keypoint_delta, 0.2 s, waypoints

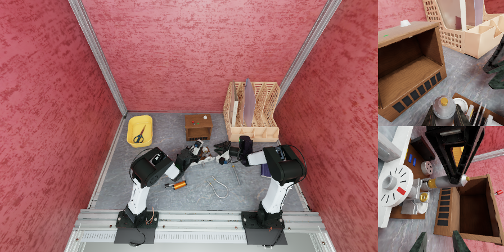R 175 819 494, -85 34 41, -19 -91 37, 30. L 72 806 495, 56 22 80, 79 14 -59, 23. Camera 891, 1 77 63, 100 -1 0

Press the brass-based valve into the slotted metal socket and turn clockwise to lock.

R500500499499496503500505499 L501507497493499505509501493
